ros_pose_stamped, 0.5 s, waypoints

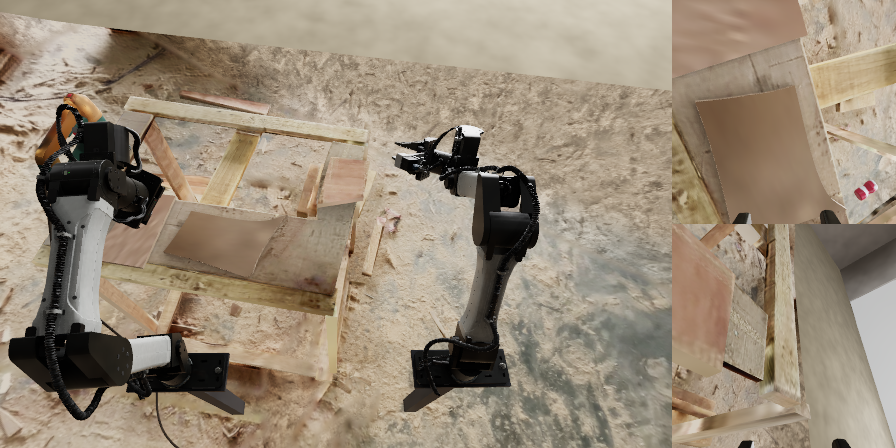R 522 -203 806, 53 81 -24, 58 -14 80, 34. L 279 334 943, 44 6 -90, 82 -43 37, 31. Camera -177 -20 1640, 50 -2 -87, -2 -100 1
right_pose: {position: {x: 0.5218, y: -0.2035, z: 0.8063}, orientation: {x: -0.435, y: -0.655, z: -0.618, w: 0.006}}
right_gripper: {position: 0.0344}
left_pose: {position: {x: 0.2788, y: 0.3342, z: 0.9426}, orientation: {x: 0.822, y: 0.523, z: 0.205, w: 0.095}}
left_gripper: {position: 0.0313}

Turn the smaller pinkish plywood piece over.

right_pose: {position: {x: 0.4741, y: -0.1614, z: 0.7543}, orientation: {x: -0.170, y: -0.715, z: -0.676, w: -0.047}}
right_gripper: {position: 0.0336}
left_pose: {position: {x: 0.2776, y: 0.3339, z: 0.9389}, orientation: {x: 0.823, y: 0.523, z: 0.201, w: 0.093}}
left_gripper: {position: 0.0314}
